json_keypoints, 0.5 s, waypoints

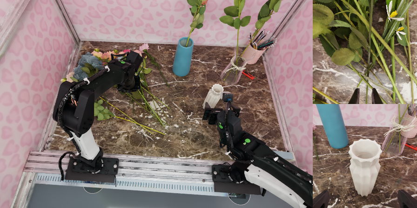R 254 -209 157, 92 2 -39, 3 -100 2, 92. L 353 185 87, 25 5 -97, 17 -99 -1, 17. Camera -122 28 871, 46 3 -89, 6 -100 0
{"right": {"points": [143.6, -211.5, 203.5, 252.6, -153.6, 155.9, 255.6, -265.1, 157.7]}, "left": {"points": [322.7, 178.7, 203.3, 356.0, 166.3, 87.1, 349.7, 203.3, 87.5]}}

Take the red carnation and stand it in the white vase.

{"right": {"points": [143.6, -211.6, 203.5, 252.6, -153.6, 155.9, 255.6, -265.0, 157.7]}, "left": {"points": [322.5, 178.0, 195.2, 353.8, 165.9, 78.6, 348.0, 202.3, 79.0]}}
